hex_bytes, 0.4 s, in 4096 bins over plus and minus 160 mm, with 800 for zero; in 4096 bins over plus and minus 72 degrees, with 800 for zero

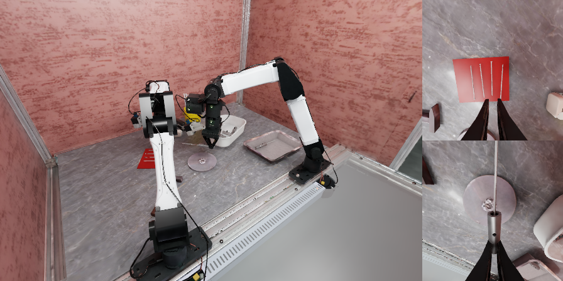R 1 469 676, -4 100 0, 21 0 98, 11. L -243 478 734, -27 96 -1, 2 2 100, 17. Camera 561, 0 55 84, 100 0 0

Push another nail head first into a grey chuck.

5C79F77DF7EB7FCB5DFFF7FE800804800800800D2B
